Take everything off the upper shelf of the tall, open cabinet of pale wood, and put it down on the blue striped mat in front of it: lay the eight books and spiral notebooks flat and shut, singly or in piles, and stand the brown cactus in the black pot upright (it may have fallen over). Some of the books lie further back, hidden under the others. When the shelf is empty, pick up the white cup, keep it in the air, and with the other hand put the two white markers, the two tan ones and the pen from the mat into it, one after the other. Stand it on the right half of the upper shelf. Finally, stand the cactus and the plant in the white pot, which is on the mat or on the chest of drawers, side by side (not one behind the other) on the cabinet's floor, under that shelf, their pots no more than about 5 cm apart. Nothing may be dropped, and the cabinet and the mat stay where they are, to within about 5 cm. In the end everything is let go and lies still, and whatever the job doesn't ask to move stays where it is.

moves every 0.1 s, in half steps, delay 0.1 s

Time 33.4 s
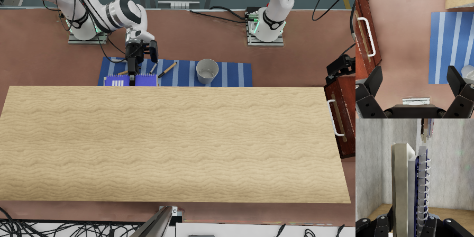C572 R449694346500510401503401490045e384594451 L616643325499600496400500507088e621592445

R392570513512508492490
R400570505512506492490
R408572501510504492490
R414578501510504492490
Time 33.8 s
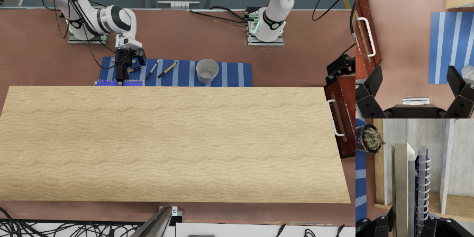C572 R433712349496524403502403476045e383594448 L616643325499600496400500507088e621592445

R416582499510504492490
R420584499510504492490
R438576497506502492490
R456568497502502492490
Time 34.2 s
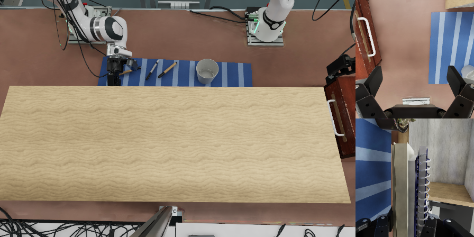C572 R419729350494535406501406465045e385597441 L616643325499600496400500507088e621592445

R478556494496500494490
R496546492492500494490
R508526486486500494490
R512516484486500494490
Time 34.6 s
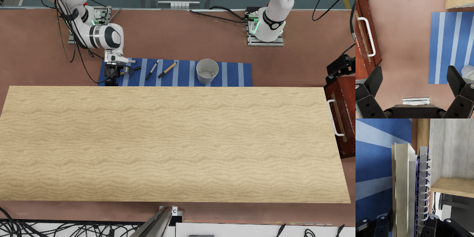C572 R414742351493539408500408461045e389602434 L616643325499600496400500507088e621592445

R512510492490500494490
R510506500492500494490
R508504504494498494490
R508502506496498494490
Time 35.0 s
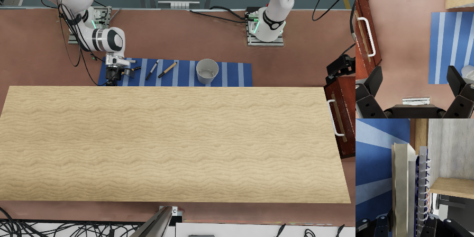C572 R414743348493536407500407464045e391605431 L616643325499600496400500507088e621592445

R508502506496498494490
R508502506496498494490
R508502506496498494490
R506500506
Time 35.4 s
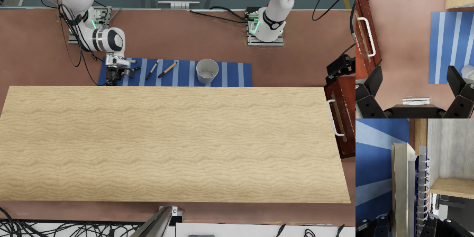C572 R414744348494535407499406465045e391605430 L616643325499600496400500507088e621592445

R504500506
R504498506
R502496504
R500496504
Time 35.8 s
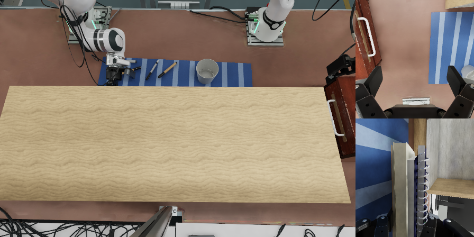C572 R415744349495534406498406466045e392606430 L616643325499600496400500507088e621592445

R500496504
R500496504
R500496504
R500496504
R500496504
R500496504
R500496504
R500496504502500500540 L478510510498498498500
R500496504502500500540 L456520523496498496500
R498500502508500500540 L416538543490494494491
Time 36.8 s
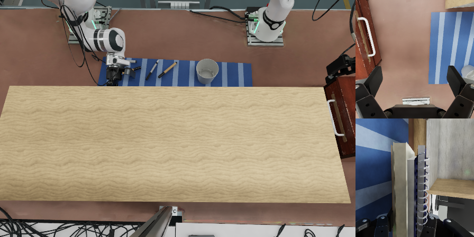C572 R415744349495534406498406466048e392606430 L615644325499600496400500507088e621592446

R498500496516500500536 L387552565486492490491
R494496486520502500524 L363562584482492488485
R490488476522502500512 L355568594482492488493
R486482466522502502500 L351572584478492490487
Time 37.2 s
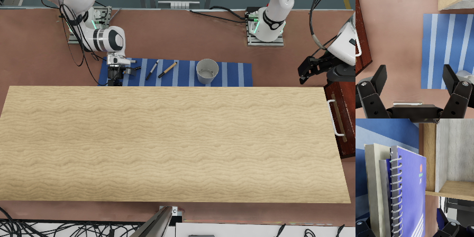C572 R417748352497543410497410457088e391605431 L597651330504600491400504504076e620590452

R484482460522502504500 L353574570478494492493
R484486464518502504500 L354576544476494494487
R484490466514502504500 L354578526476494496493
R484496478508504504500 L352576500476496500489
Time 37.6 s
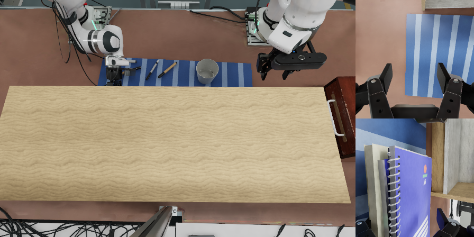C572 R417748352497554416496416446088e387602432 L572662339507598481400507501062e619589460

R484500488502504504500 L350576480476496502495
R486498506 L349578454478498504493
R486496522 L347578434480500504500
R486494536 L349576416482500506500
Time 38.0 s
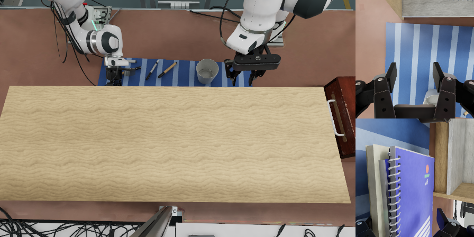C572 R417749353498557418497418443088e387602433 L549672338505595470400506500053e613590455

R486488542498506504500 L347570404484500508500
R487478548496506502500 L365558402486500508500
R487470550494506502500 L381548405486500506500
R485434544494508502500 L419530411490500504500
